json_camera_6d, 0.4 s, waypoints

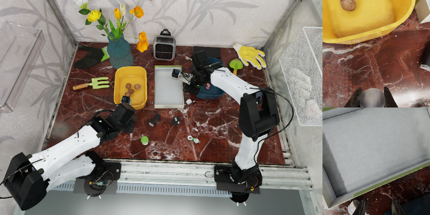R 123 -98 954, -35 17 92, 34 -89 29, 33. L -154 57 876, 10 -11 99, 98 18 -8, 26. Camera 891, 1 -45 -89
{"right": {"position": [0.123, -0.098, 0.954], "rotation": [-0.872, -0.415, -0.257, 0.339, -0.894, 0.294], "gripper": 0.033}, "left": {"position": [-0.154, 0.057, 0.876], "rotation": [0.168, -0.978, -0.125, 0.980, 0.179, -0.081], "gripper": 0.026}}

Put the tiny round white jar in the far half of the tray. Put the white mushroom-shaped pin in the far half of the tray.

{"right": {"position": [0.141, -0.073, 0.942], "rotation": [-0.935, 0.187, -0.303, -0.280, -0.911, 0.302], "gripper": 0.034}, "left": {"position": [-0.155, 0.057, 0.876], "rotation": [0.166, -0.978, -0.125, 0.981, 0.177, -0.081], "gripper": 0.000}}
